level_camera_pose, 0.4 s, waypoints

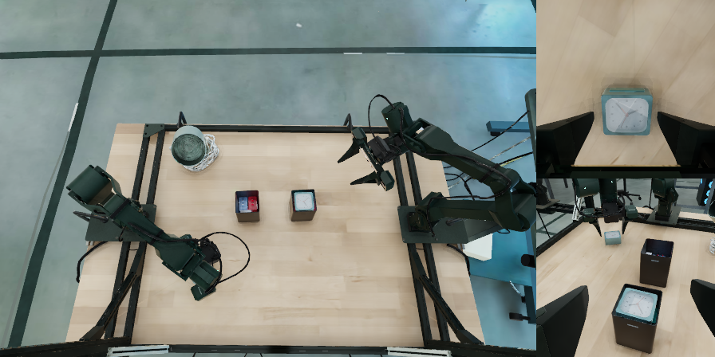R 227 806 384, -87 34 -37, -39 0 92, 69. L -209 1020 147, 0 100 -1, -49 1 87, 79. Camera 1056, 1 91 41, 100 -1 0
R557702346413534463461500592069 L448755287500600499451501587079

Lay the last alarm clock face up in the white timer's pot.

L448757287500600499451501587076
